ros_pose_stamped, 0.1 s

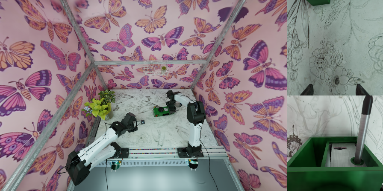R 389 -203 48, -1 0 -100, -99 -15 1, 91. L 198 146 141, 45 -35 -82, -89 -24 -39, 56. Camera -114 77 889, 65 0 -76, -1 -100 0
right_pose: {position: {x: 0.3889, y: -0.2032, z: 0.0484}, orientation: {x: 0.759, y: -0.651, z: -0.002, w: 0.004}}
right_gripper: {position: 0.0912}
left_pose: {position: {x: 0.1981, y: 0.1457, z: 0.1412}, orientation: {x: -0.726, y: 0.618, z: -0.301, w: 0.013}}
left_gripper: {position: 0.0556}

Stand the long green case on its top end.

right_pose: {position: {x: 0.3916, y: -0.2046, z: 0.0473}, orientation: {x: 0.757, y: -0.654, z: -0.001, w: 0.000}}
right_gripper: {position: 0.0924}
left_gripper: {position: 0.0561}
